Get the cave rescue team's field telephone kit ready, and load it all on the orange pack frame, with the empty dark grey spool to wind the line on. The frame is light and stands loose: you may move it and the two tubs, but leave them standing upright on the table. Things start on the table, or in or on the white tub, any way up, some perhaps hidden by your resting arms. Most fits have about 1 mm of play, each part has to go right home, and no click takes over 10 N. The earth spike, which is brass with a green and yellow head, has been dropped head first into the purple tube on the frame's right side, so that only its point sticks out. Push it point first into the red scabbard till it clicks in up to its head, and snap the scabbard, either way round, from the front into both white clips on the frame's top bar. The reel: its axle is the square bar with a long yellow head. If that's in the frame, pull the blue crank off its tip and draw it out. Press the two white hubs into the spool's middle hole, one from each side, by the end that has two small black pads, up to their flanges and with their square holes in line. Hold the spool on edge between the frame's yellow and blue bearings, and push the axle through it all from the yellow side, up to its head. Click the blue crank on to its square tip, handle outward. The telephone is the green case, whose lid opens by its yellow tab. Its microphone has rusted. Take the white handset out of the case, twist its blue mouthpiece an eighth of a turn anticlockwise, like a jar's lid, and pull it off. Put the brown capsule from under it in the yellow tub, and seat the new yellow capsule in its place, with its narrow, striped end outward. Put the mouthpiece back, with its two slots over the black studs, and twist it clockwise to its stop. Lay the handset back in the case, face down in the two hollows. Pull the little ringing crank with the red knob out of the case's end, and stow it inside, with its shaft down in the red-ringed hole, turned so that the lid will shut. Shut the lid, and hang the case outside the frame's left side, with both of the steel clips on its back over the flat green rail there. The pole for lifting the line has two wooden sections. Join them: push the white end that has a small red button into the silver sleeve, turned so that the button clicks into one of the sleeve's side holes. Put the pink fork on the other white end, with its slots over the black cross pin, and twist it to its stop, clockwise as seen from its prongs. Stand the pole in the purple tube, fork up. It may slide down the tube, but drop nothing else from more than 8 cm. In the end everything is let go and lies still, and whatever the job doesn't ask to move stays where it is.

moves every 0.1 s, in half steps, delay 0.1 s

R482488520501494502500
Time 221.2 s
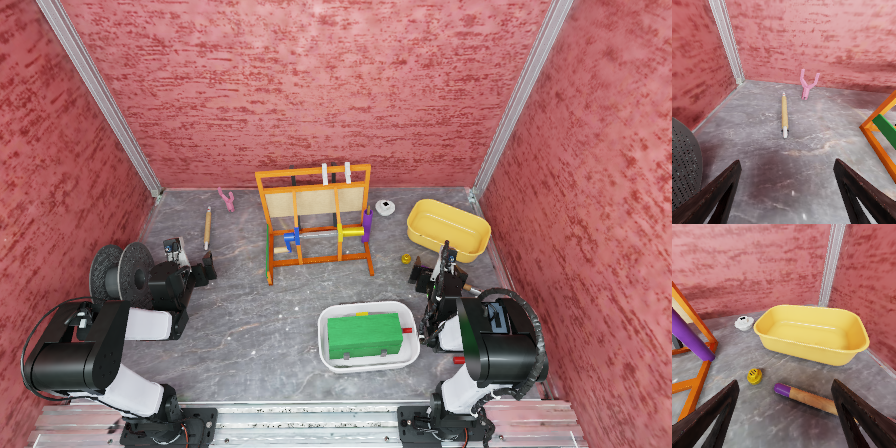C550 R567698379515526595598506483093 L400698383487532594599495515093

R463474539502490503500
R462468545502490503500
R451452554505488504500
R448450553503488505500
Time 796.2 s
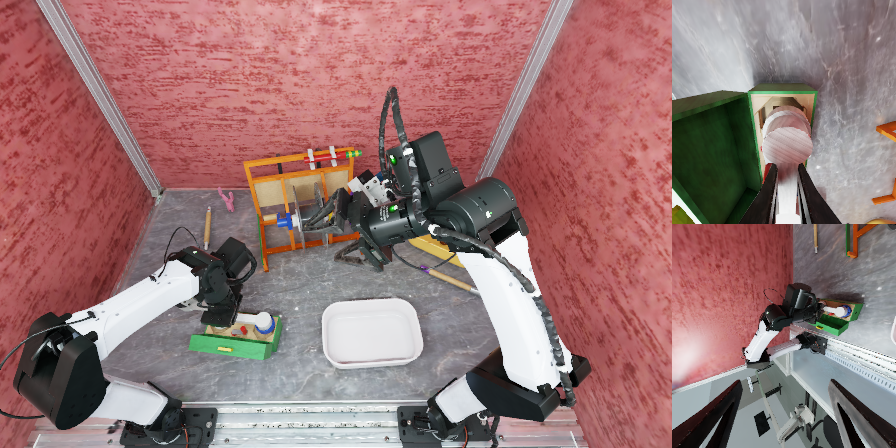C550 R493610329415553508553585498086 L435700338498600505512495599018

L495506496
L497504495
L497504495
L495504496
L495504496
L495504496
L495504496
L495504496
L497504495
L497504495
L494502494
L491500494498500504490
L491500494
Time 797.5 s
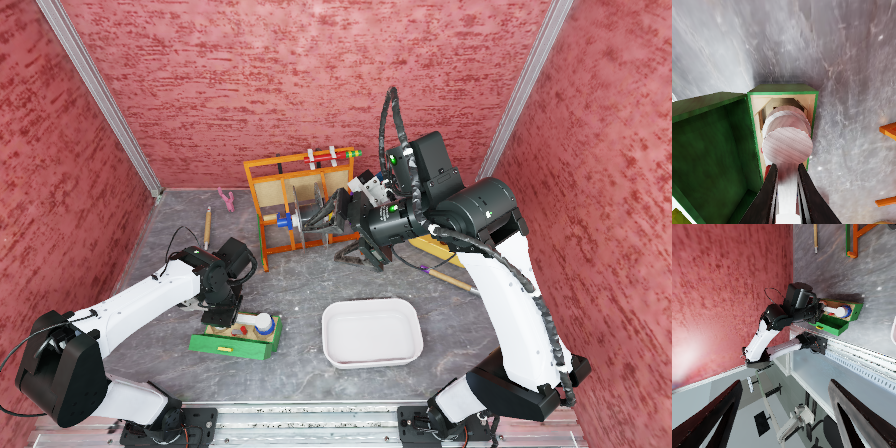C550 R493610329415553508553585498086 L435700338498600504513496599018

L494500494
L495500496
L495500496
L493500497
L493500497
L493500497
L493500497
L493500497
L496500498
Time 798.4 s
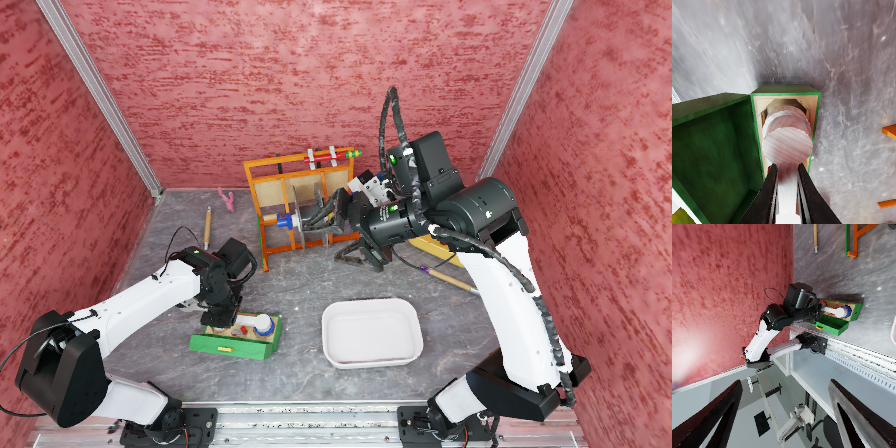C550 R493610329415553508553585498086 L435700337497600503513497599018

L496500498
hold
hold
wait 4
L497506499498500504490
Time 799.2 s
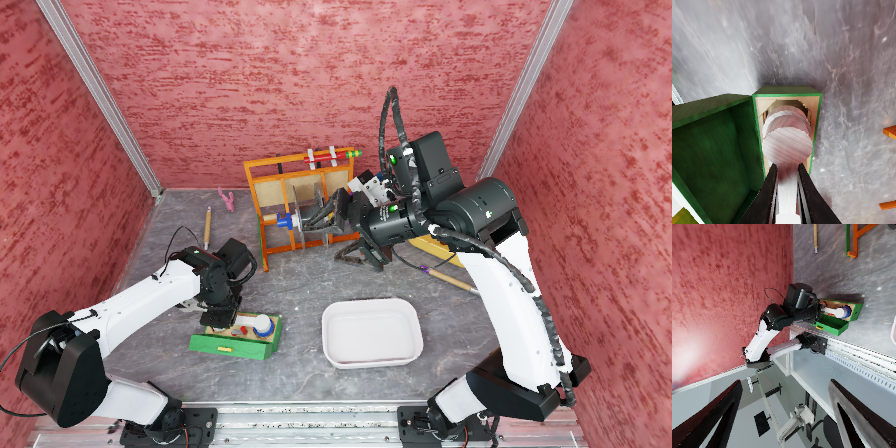C550 R493610329415553508553585498086 L435700337497600503513498599018

L498512501
L498516501495500503490
L499520503493500504490
L501524502491500505490
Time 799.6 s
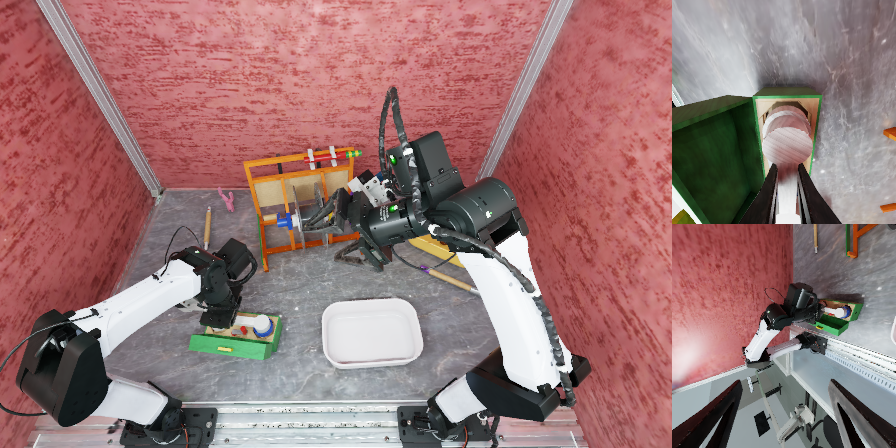C550 R493610329415553508553585498086 L434701337496600502513498599018

L502524503493500504490
L502522503495500503490
L502520503495500503490
L502516503
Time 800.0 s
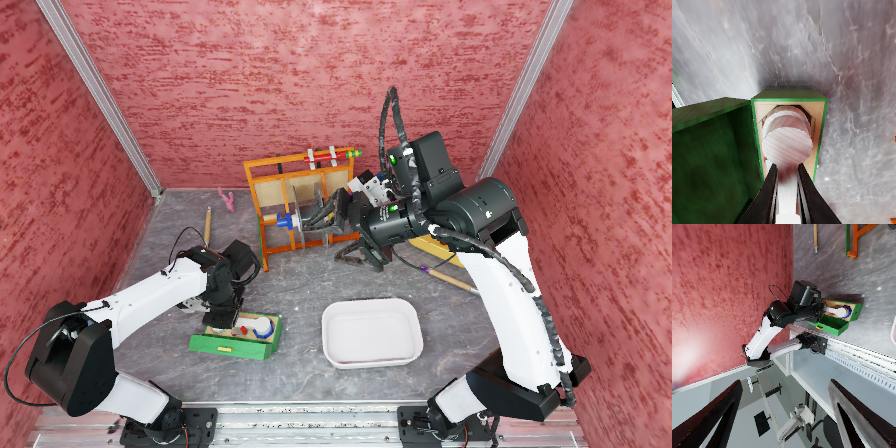C550 R493610329415553508553585498086 L434703337494600499513502599018

L502512503
L502510503
L502510503
L500510504
L500510504
L502510503
L502510503
L502510503
L502510503
L502510503
L502510503
L500510504
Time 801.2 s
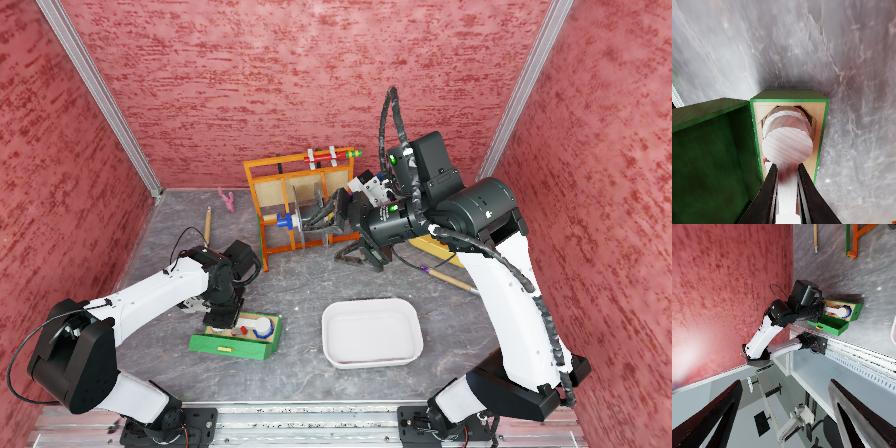C550 R493610329415553508553585498086 L434704337493600498513503599018

L499510503
L501510502
L501510502
L501506502500500500540
L500500500500500500540
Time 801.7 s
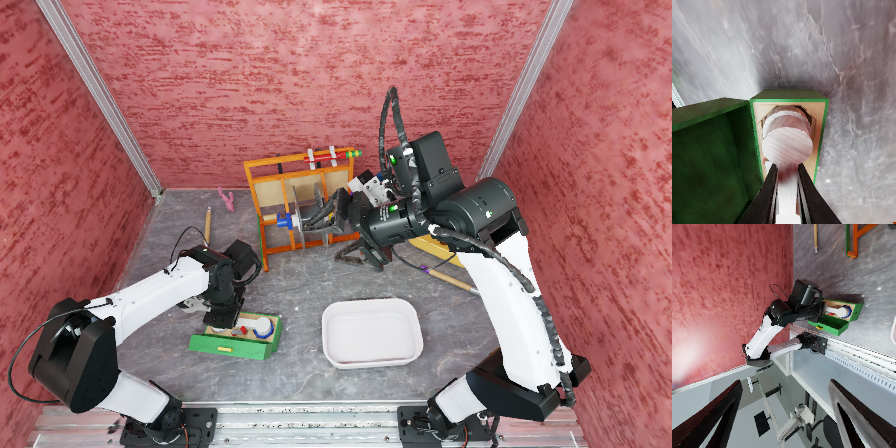C550 R493610329415553508553585498086 L434704337493600498513503599024

L500498500500500500530
L499494498502500499505
L499494498
L499494498
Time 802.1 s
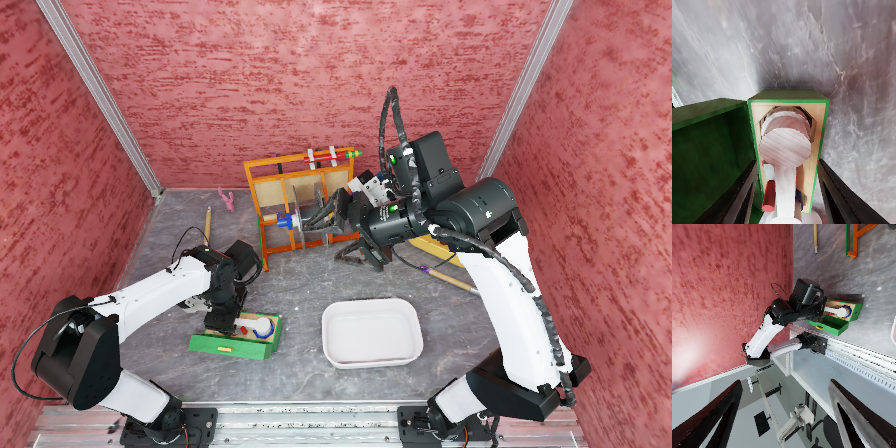C550 R493610329415553508553585498086 L434705337493600497513504599060

L499478498
L502462499
L502438499
L506418501
L511400491511514495500
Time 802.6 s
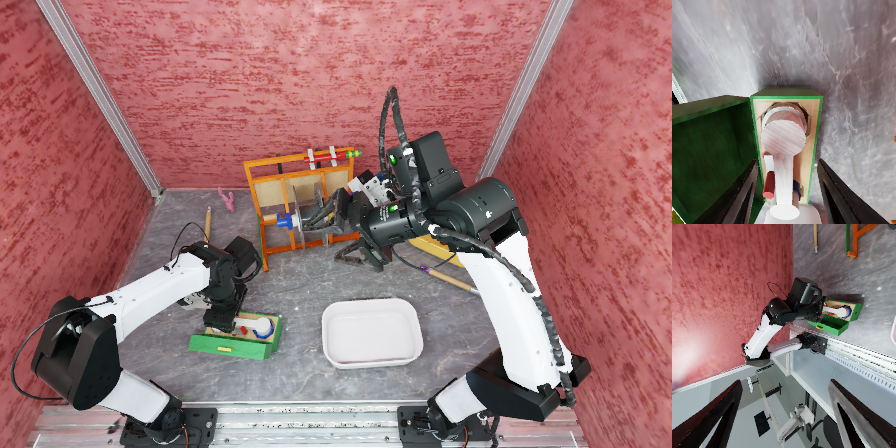C550 R493610329415553508553585498086 L435700338493600498513503599060

L518388480517528494500
L524384450527562498500
L526386432535588504500
L512416416537608515500
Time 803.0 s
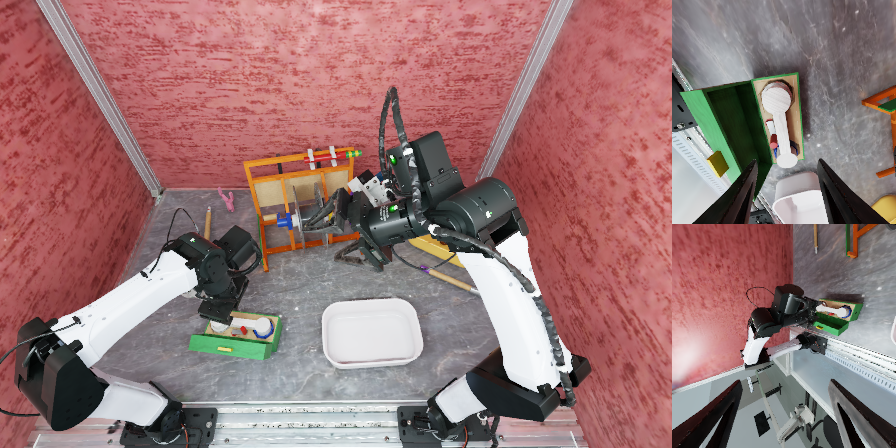C550 R493610329415553508553585498086 L440685335497599510532492594060

L497444415537618526500
L480476425537622538500
L470496436537622545500
L467502454539614544488
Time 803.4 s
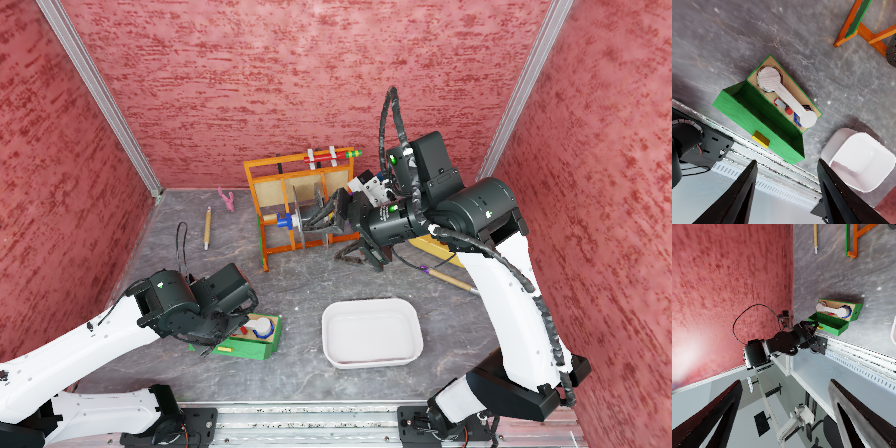C550 R493610329415553508553585498086 L442676320501596529582482554060

L470500469541606540488
L476498484537586534493
L480498494534570528500
L487494506526542519500
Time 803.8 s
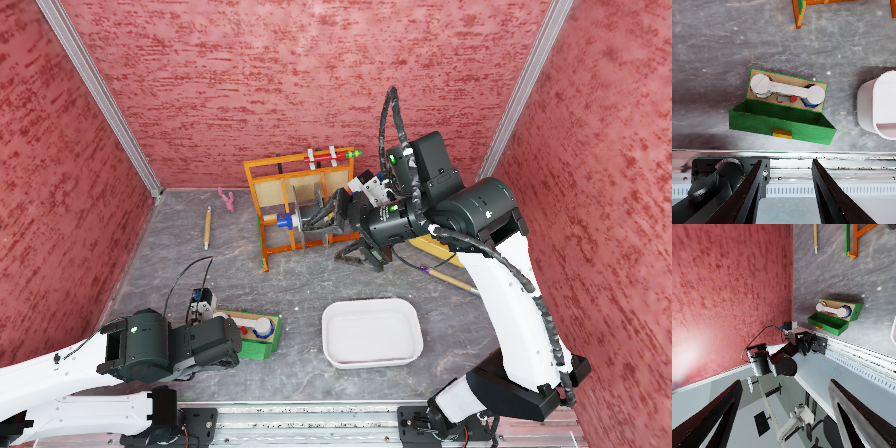C550 R493610329415553508553585498086 L438677312505590543600494501049

L492496510517524513500
L496492512512510504500
L499494510508506502500
L498494508507502500500
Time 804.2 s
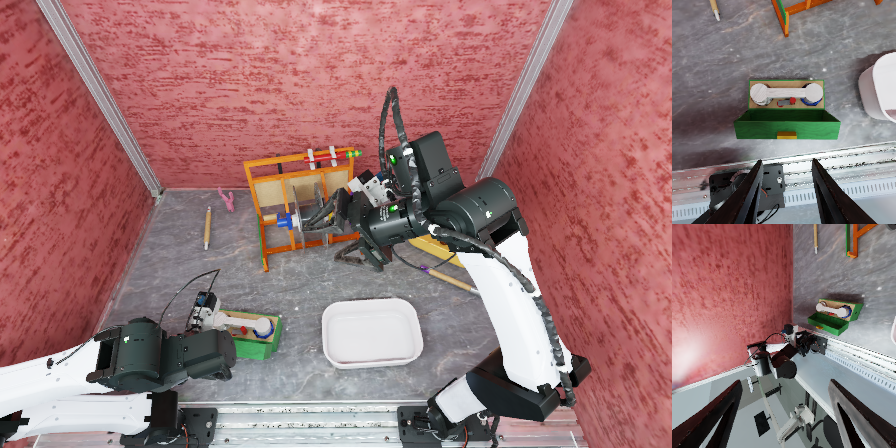C550 R493610329415553508553585498086 L437677312506588548599500487049

L500496507506502499500
L500496507506500499500
L500496507506500499500
L500496507506500499500
L500496507506500499500
L500496507506500499500
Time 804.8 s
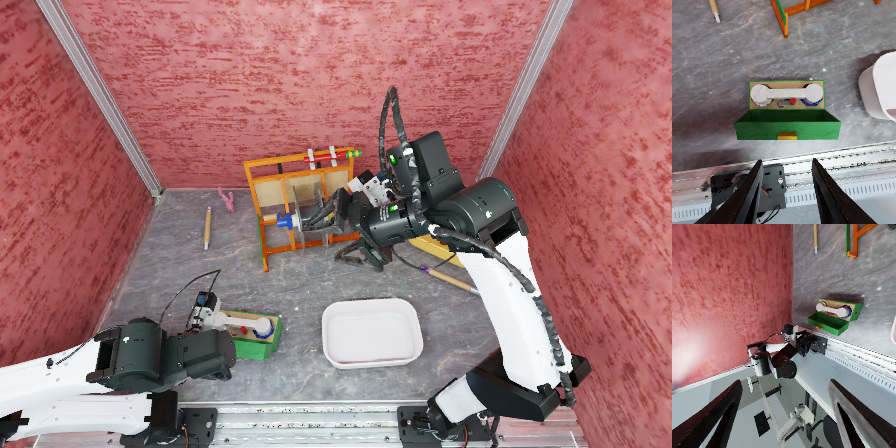C550 R493610329415553508553585498086 L437677312505587548599501487049

L501496506
L502496503
L504496502
L503498501
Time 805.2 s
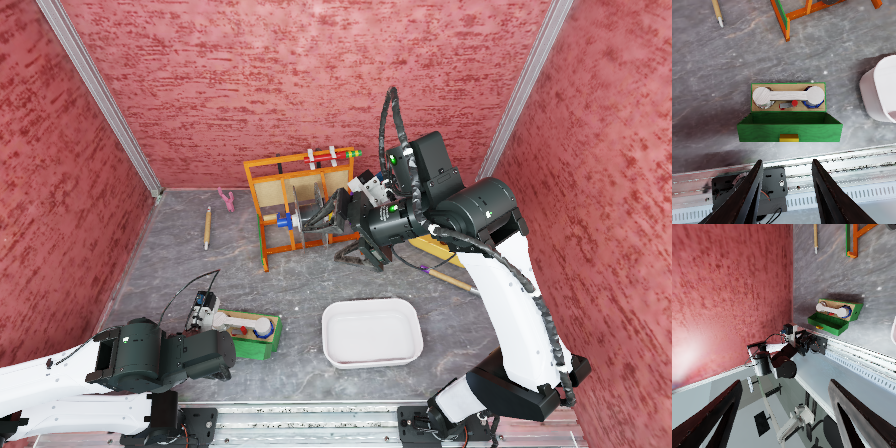C550 R493610329415553508553585498086 L437677313505587550599502487049

L503498501
hold
L503498501
L503498501
L503498501
hold
L503498501
hold
L505524504
L507544507503502498500
L506554510
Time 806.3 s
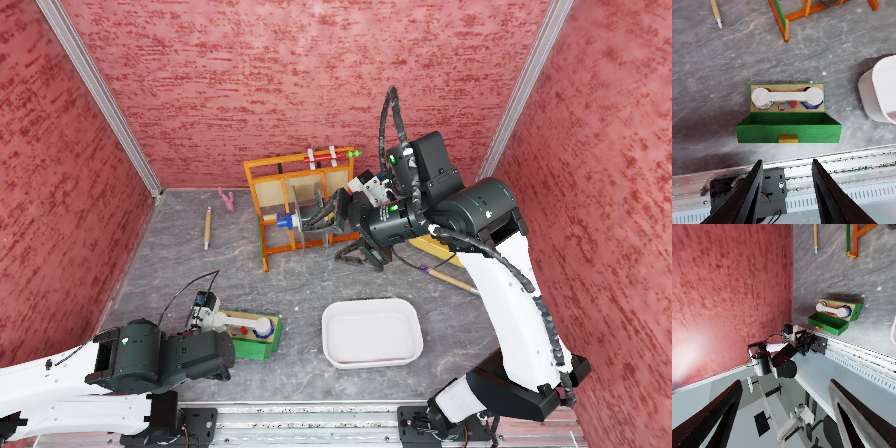C550 R493610329415553508553585498086 L437679313506586550599501486049

L510544513
L514530515506500494500
L513524513506498494500
L511518510504498495500
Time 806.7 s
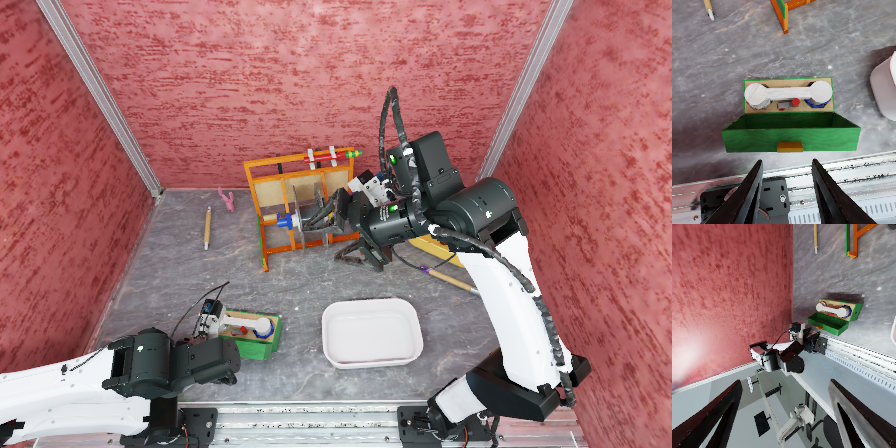C550 R493610329415553508553585498086 L437687314506586551599503485049

L509514511
L506514510
L505516511
L504516510
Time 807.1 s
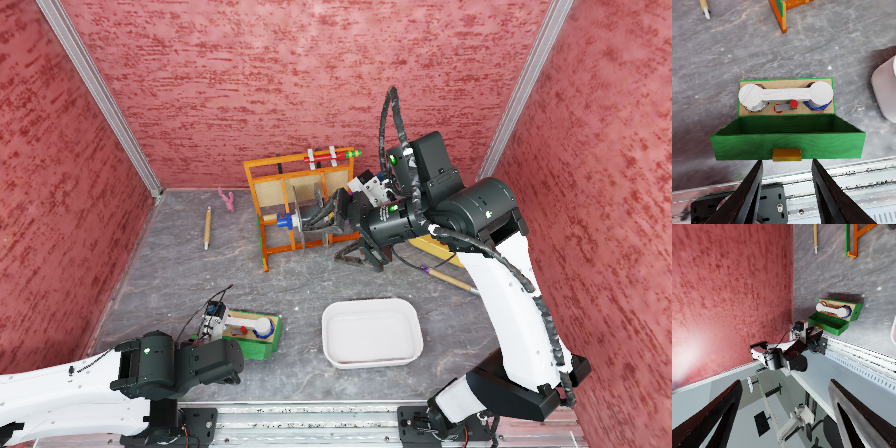C550 R493610329415553508553585498086 L438690315506585552599502485049

L504512510
L504508507
L503504505
hold
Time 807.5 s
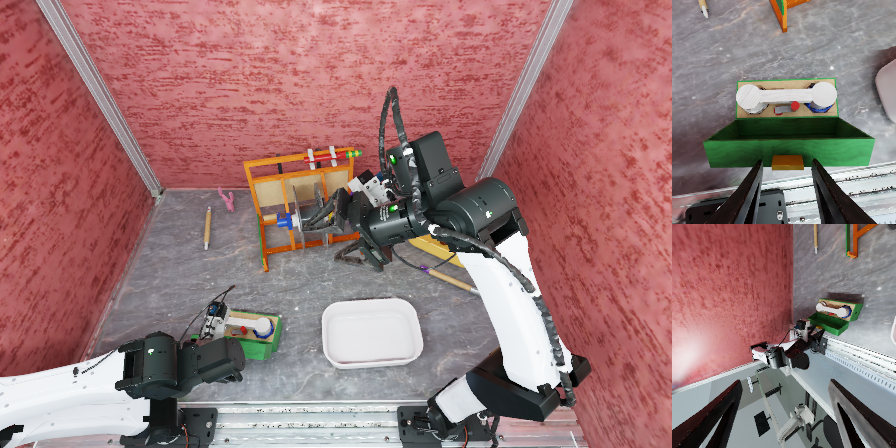C550 R493610329415553508553585498086 L438692316506585553599502485049

hold
hold
hold
hold
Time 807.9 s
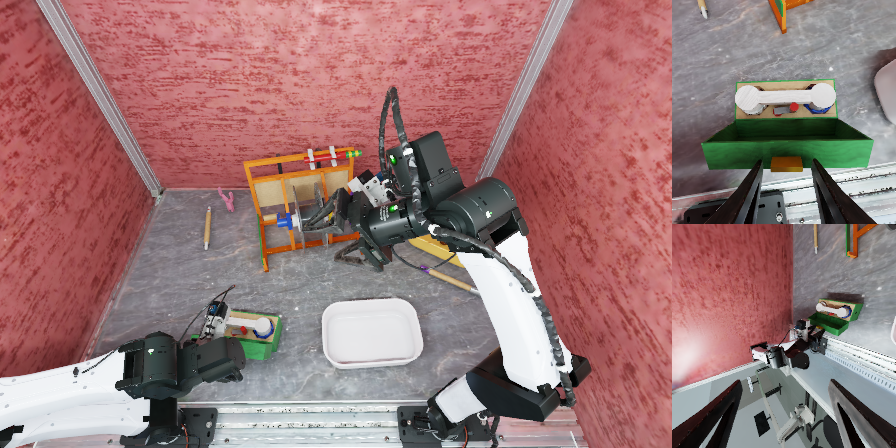C550 R493610329415553508553585498086 L438692316507584553599501485049

hold
hold
L501500497497500499495
L501500497497500499495
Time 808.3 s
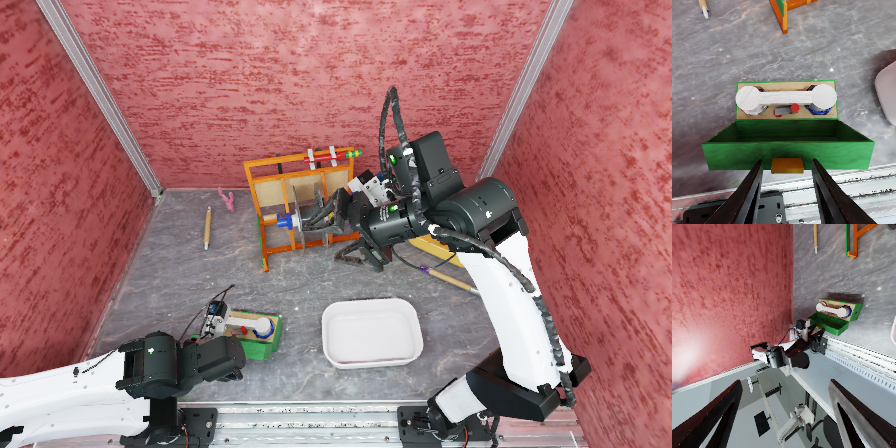C550 R493610329415553508553585498086 L438692316507584553599501486048

L502500496497502499495
L502500496497502499495
L502500496497502499495
L502500496497500499495
